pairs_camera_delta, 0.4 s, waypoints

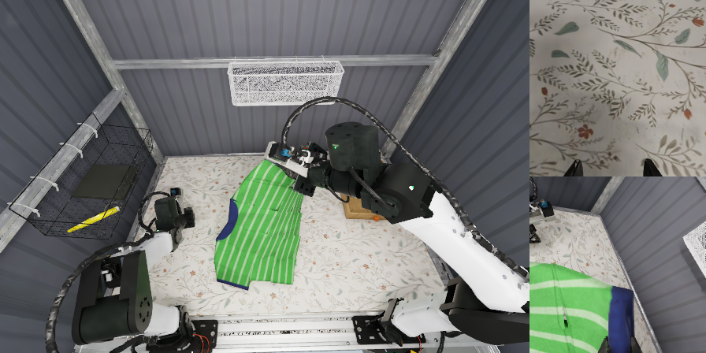R 40 -30 505, -67 -22 71, 35 -94 5, 11. L -309 139 838, -11 -16 98, 99 -11 10, 40. Camera 794, -1 -64 -77

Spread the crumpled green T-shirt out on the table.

R: position x=+5 y=-22 z=-25 rotation rx=+3.7 ry=-3.2 rz=+5.0 grip=-11 | L: rotation rx=+0.1 ry=+0.0 rz=+0.0
